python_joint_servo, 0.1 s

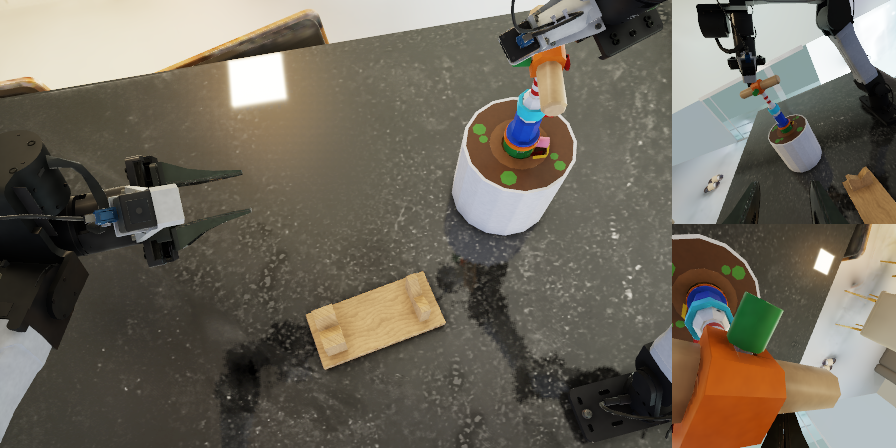R joints 6 105 130 -90 -2 -98, 385 -302 327, 43 7 -90, 87 22 44, 2. L joints -19 78 65 -4 71 43, 272 87 350, -1 -99 -10, -90 5 -44, 35. Camera 5 8 844, 39 -2 -92, -24 -97 -8
right.servo_j([0.098, 1.827, 2.269, -1.562, -0.033, -1.703])
right.gripper.move(0.002)
left.servo_j([-0.332, 1.369, 1.127, -0.067, 1.234, 0.750])
left.gripper.move(0.035)

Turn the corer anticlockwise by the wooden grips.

right.servo_j([0.158, 1.876, 2.311, -1.539, -0.027, -1.620])
left.gripper.move(0.036)
